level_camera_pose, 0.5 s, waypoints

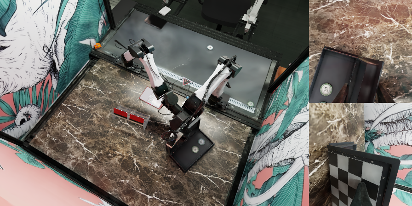R 189 1047 412, 73 37 -58, 29 -93 -23, 0. L 96 1018 305, -29 87 -40, -84 -2 55, 45. Camera 1150, 0 89 45, 100 1 0
R547762353573537442529407477000 L524754326471587460416498555045

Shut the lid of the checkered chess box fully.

R547762353573536442528407477000 L536758311441581492426451546046
